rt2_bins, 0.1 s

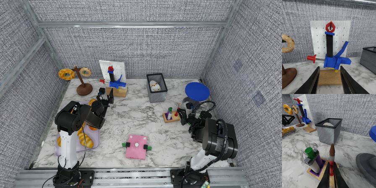R 359 -297 104, 84 50 -23, 51 -86 -1, 8. L 500 167 151, 98 -16 13, -16 -99 -1, 47. Camera -128 -44 878, 63 -1 -78, -1 -100 0

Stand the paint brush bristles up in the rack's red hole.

0 128 128 128 128 128 128 255 128 128 128 128 128 128 124
